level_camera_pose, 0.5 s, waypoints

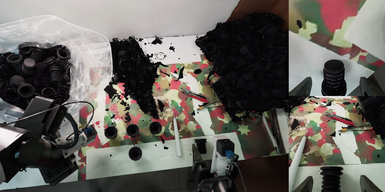R 205 507 56, -3 51 86, 100 -6 7, 69. L -203 509 22, -1 100 -4, 60 -2 -80, 70. Camera 541, 4 92 40, 100 -4 0
R551627264497551586600494507069 L449627255499600496560498420070

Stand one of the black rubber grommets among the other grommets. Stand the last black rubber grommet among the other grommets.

R548622266495577563600500508080 L448622256526594520560501420080
